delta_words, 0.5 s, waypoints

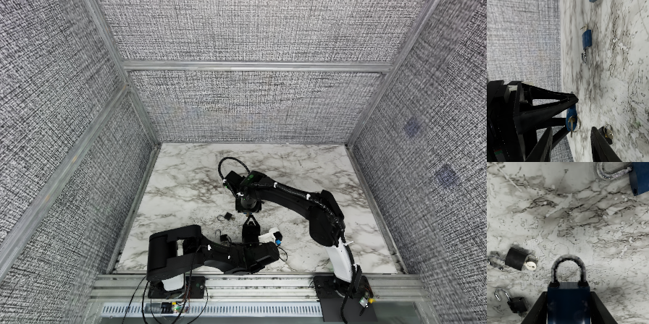R 23 800 395, -2 99 13, 100 2 0, 38. L 36 788 340, 3 27 96, 2 96 -27, 37. Camera 887, 0 77 64, 100 -1 0

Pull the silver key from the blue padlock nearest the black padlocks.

R right 7 down 7 away 5 tipaway 2 tipright 3 close 38 L left 11 down 7 away 1 ccw 1 tipleft 3 open 1
